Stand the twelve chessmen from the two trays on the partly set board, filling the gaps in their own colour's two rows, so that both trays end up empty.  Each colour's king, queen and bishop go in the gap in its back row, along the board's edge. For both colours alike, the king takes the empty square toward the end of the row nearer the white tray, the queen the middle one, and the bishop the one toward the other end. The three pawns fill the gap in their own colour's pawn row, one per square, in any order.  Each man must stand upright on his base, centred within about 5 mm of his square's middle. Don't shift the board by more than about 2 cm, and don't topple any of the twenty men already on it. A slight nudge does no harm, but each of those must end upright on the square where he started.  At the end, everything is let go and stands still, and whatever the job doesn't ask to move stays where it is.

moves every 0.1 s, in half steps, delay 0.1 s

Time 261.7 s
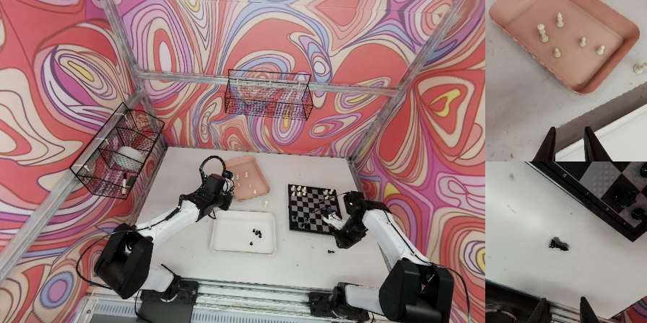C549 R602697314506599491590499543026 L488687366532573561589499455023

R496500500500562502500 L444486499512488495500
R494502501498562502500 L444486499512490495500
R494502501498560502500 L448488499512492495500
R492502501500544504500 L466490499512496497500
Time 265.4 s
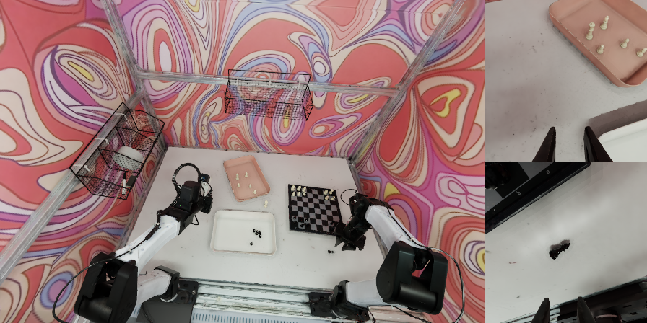C549 R599701313488598482577498436022 L468687365524565572595500469023

R496488504495554509500
R494488505495552509500
R492488505495552509500
R492488505495552509500
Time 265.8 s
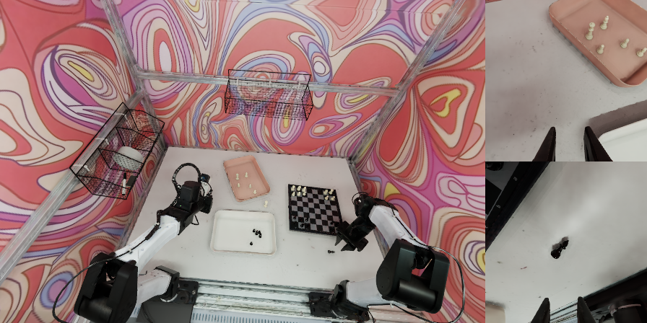C549 R598701313479597484557498418022 L468687365524565572595500469023

R492488505495552511500
R494490503495552511500
R492490501495552511500
R492492501497552510500
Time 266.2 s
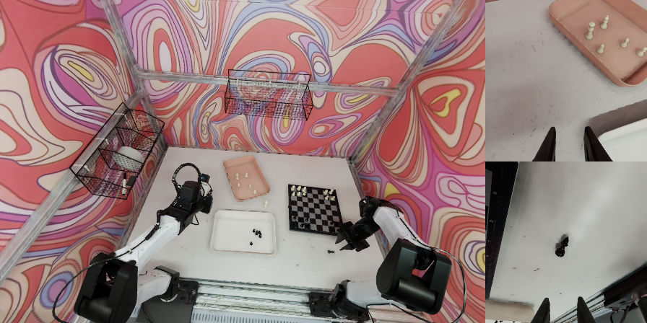C549 R598700314472595488534498406022 L468687365524565572595500469023

R490498499497550512500
R490500501501548510500
R492506505503538508500
R495510507505528506500
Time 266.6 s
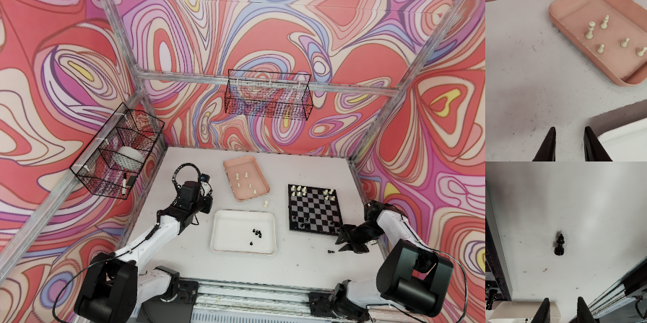C549 R597701314464593493509496400022 L468687365524565572595500469023

R497512508504520504500
R499510508504514502500
R499510508504508500500
R499510506504506500500
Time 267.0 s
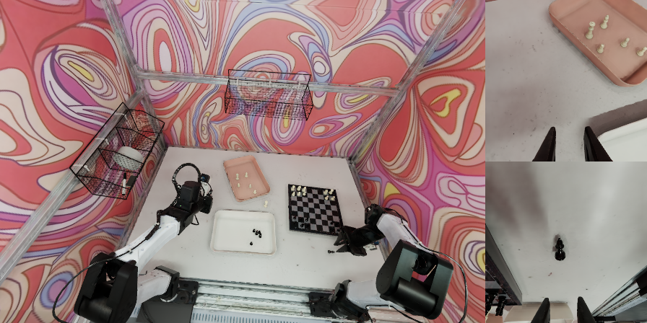C549 R596704314462592497499496400022 L468687365524565572595500469023

R498512504
R498512504
R500506504
R500502504
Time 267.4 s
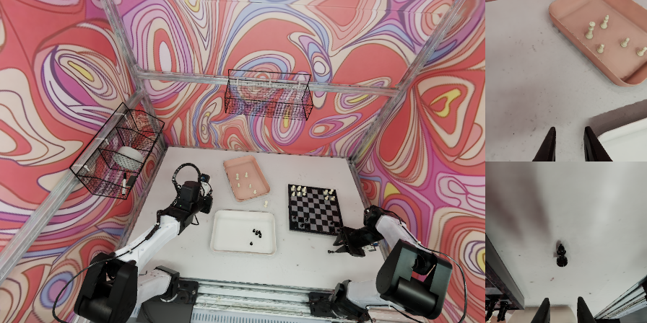C549 R596706314462593499497497400022 L468687365524565572595500469023

hold
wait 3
R500506498
R502512498
R502512498
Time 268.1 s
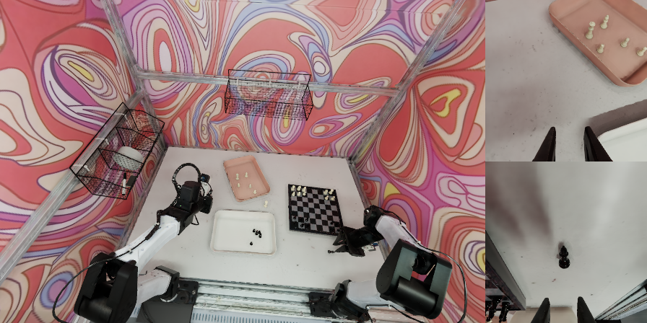C549 R596706315462593500496498400022 L468687365524565572595500469023

R504514500
R506516501502496500500
R504516502
R504516500502494500500
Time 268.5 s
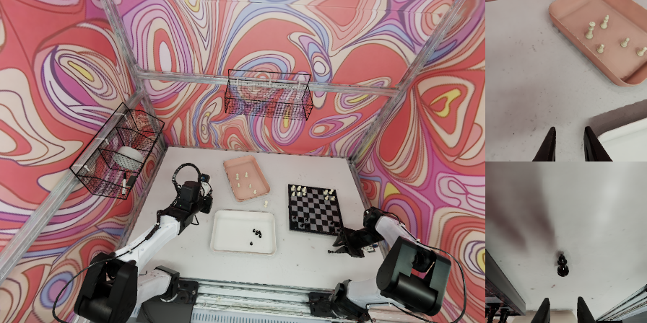C549 R597708314462592499495497400022 L468687365524565572595500469023

R504516500502494500500
R504514500502494500500
R504516500502494500500
R504516502504494498500
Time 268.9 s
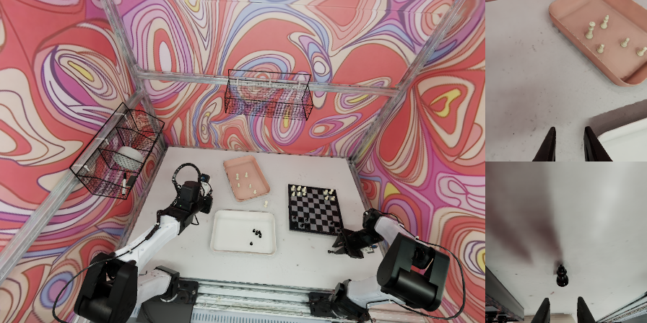C549 R597711314461592499496497400022 L468687365524565572595500469023

R504514502504494498500
R504516502
R504516502
R502514500
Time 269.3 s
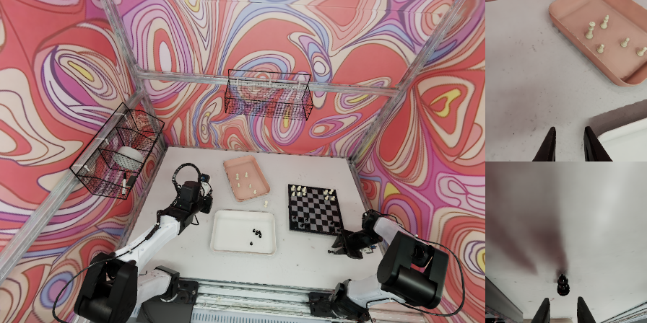C549 R597713315461592499497498400022 L468687365524565572595500469023

R502514500
R502516500
R502516500
R502512500
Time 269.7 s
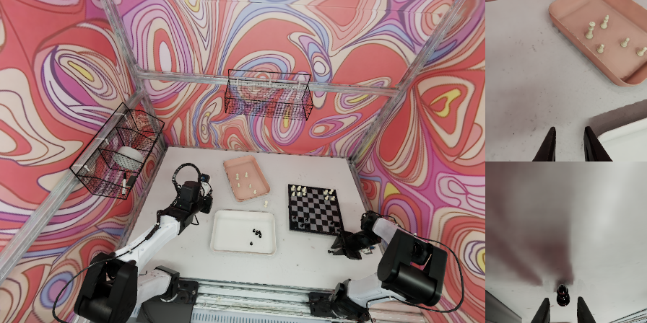C549 R597715314461592499497498400022 L468687365524565572595500469023

R502510500
R502508500
R502508498
R502508500
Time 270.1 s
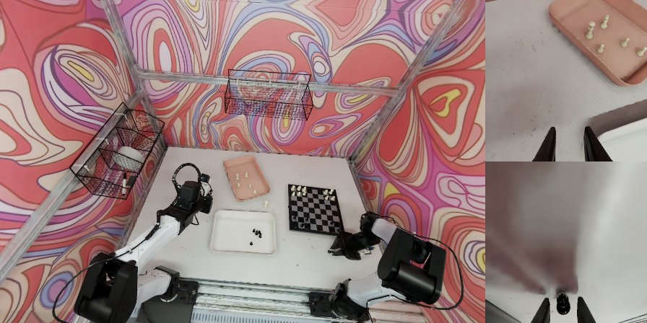C549 R597717315462592499497498400022 L468687365524565572595500469023

R502508500
R500508498
R500506498
R500506498
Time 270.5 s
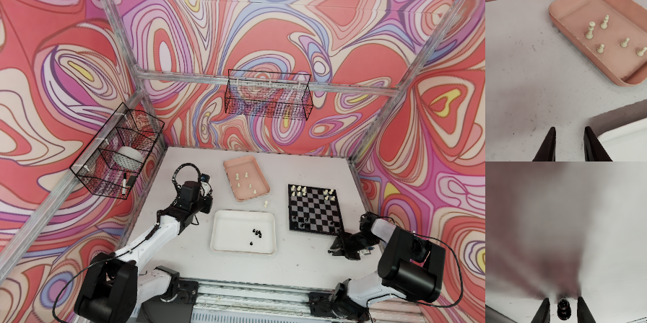C549 R597718315462592500497498400022 L468687365524565572595500469023

R500500500500500500500
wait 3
R500500500500500500495
R500500500500500500495
R500500500500500500494
R500500500500500500494
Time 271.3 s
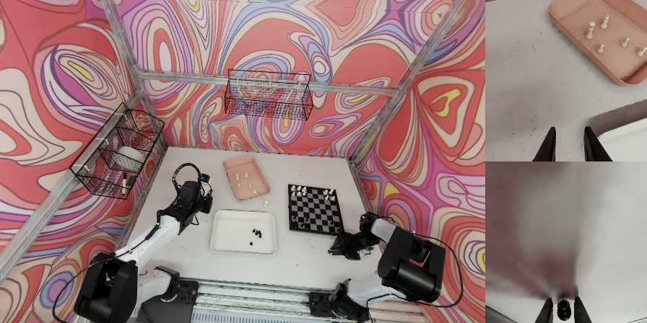C549 R597718315462592500497498400017 L468687365524565572595500469022

R500500500500500500494
R500500500500500500495
R500500500500500500495
R500500500500500500495
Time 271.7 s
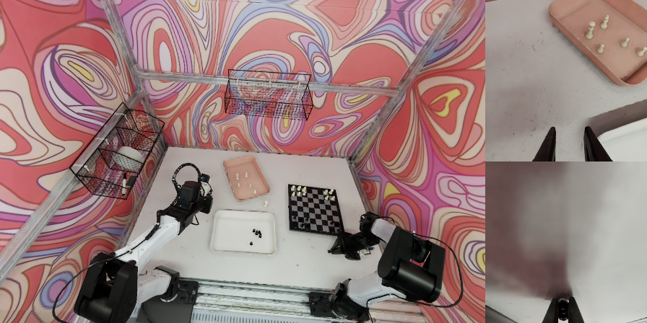C549 R597718315462592500497498400009 L468687365524565572595500469022

R500500500500500500495
R500500500500500500495
R500500500500500500495
R500500500500500500507
hold
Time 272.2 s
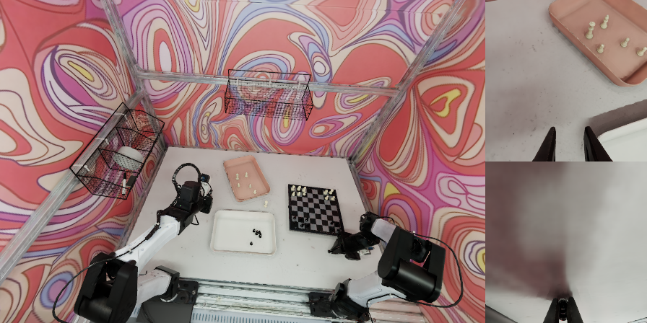C549 R597718315462592500497498400008 L468687365524565572595500469022

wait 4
R500486500
R500472500
R500452500
R502436504
